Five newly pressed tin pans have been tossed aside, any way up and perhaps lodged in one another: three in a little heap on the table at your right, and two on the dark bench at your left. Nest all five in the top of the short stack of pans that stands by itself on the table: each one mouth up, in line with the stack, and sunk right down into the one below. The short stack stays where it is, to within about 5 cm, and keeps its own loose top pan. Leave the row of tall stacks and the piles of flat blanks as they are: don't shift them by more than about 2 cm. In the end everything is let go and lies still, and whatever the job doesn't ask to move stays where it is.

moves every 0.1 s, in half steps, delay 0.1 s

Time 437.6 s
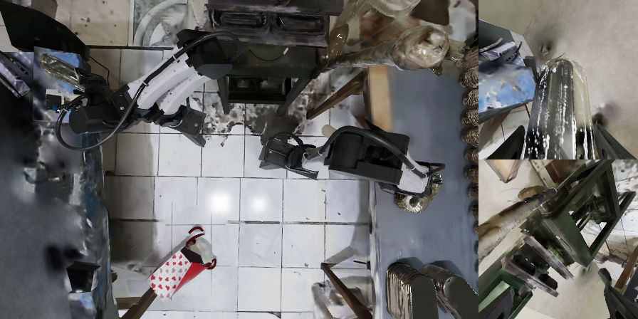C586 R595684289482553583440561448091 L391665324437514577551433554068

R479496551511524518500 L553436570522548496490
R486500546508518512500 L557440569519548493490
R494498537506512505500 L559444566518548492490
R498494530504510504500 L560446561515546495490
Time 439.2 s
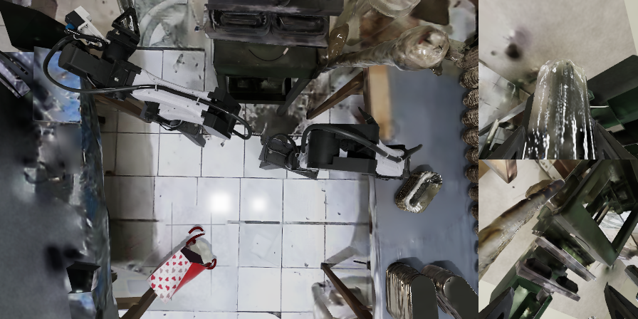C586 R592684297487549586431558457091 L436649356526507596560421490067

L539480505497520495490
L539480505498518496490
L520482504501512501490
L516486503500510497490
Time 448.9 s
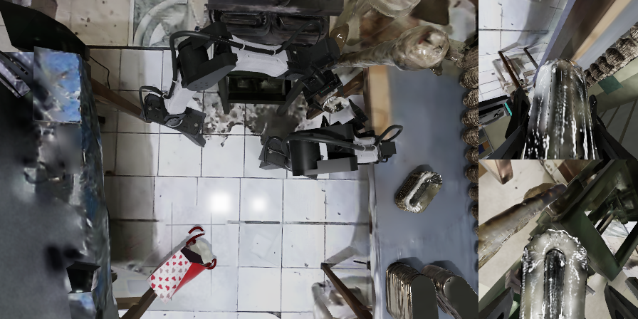C586 R590694307492548587435564459091 L584685308573553457569442544067

R494498513504506514500
R497498516506504511500
R495498512505504510500
R494496510505504512500
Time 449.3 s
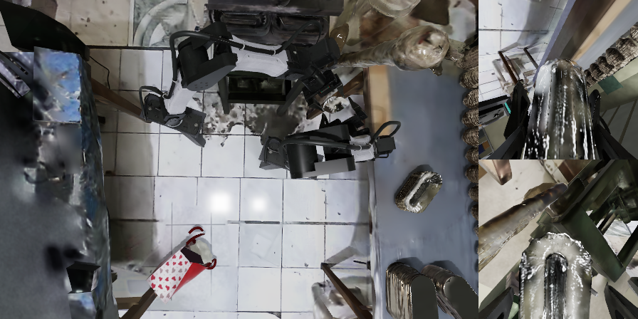C586 R590695309492547588433562460091 L584685308573553457569442544067

R495492512506502511500
R496492507506502508500
R496494504506502508500
R497496503505502507500
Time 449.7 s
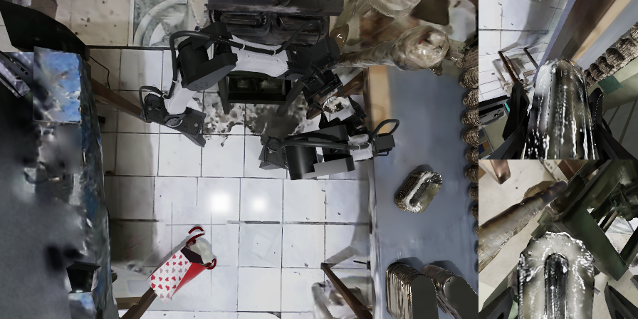C586 R589695310491546588432562461091 L584685308573553457569442544067

R499494504505502507500
R497494503503502505500
R499496501
hold
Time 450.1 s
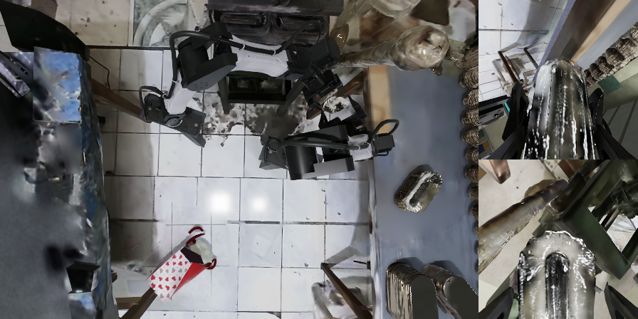C586 R589694310491545589430561462091 L584685308573553457569442544067

R499498501501500501460
R499500501501500501460
R499500501501500501460
R497500500500500503460
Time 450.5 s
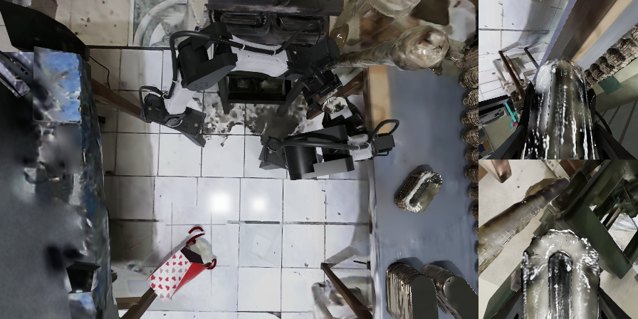C586 R590694311492545589430561463067 L584686308572554456569442544067

R497500500500500503460
R497500500501500501460
L501500501500500500525
L501500501500500500525
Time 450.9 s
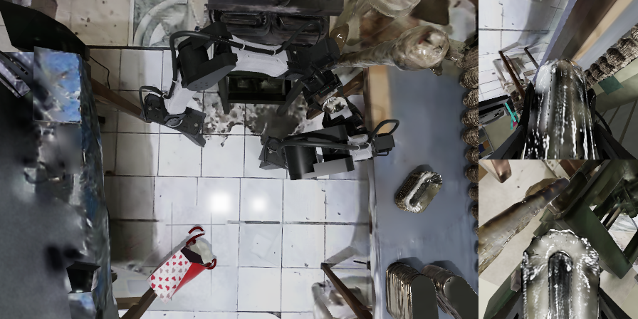C586 R590694311491544589430561463067 L584686308572554457569442544070

L501500501500500500521
hold
hold
hold
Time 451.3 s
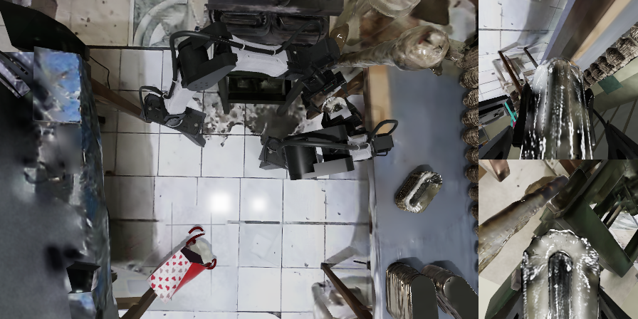C586 R589694311491544590429561463067 L584685308573553457569442544091

R509500490 L493496505
R517502478497500497490 L484490510
R536496462496498489490 L470480519
R561486455495494472490 L458468524
R578482448493484454490 L445454535
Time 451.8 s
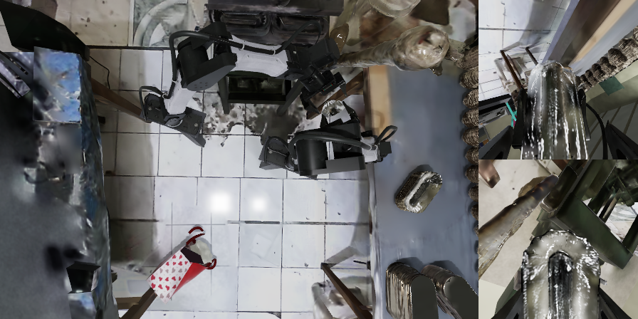C586 R591694305488544589424554464067 L581684309571555456570444544091

R582486444487476443490 L441444539502502494500
R581490438482468439490 L443450535502502494500
R578492436479464439490 L445458529502502494500
R574492432478462440490 L450468523
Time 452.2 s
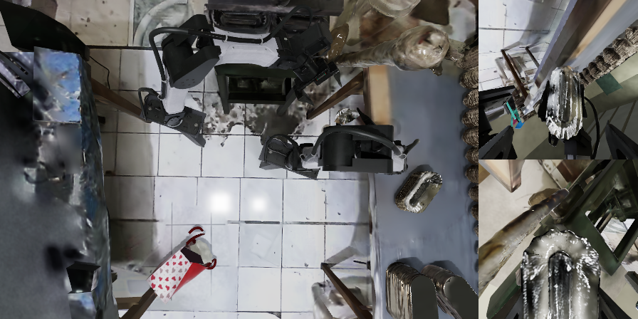C586 R601691298488550586438564455067 L575678314572554456569443544091

R569492431477460442490 L456474520
R568492429477458445490 L464478516
R568494426477458448490 L470482513
R568492426477460450490 L475488510
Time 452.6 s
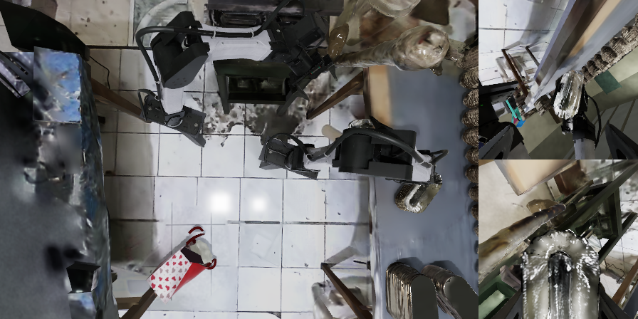C586 R612688288487560579466572439067 L570675316572553456569442544091

R566492425476460452490 L481492507
R566490425476460455490 L482494505
R566490425476462458490 L483494507
R566490425476462460490 L483494507
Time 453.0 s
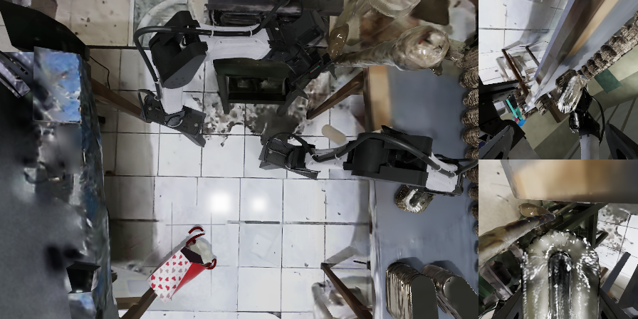C586 R622685280487568572489571430067 L570674316572553456569442544091

R565490424475462462490 L483494507
R565490424475464462490 L488494505
R565490424475464462490 L493496502
R565490424475464462490
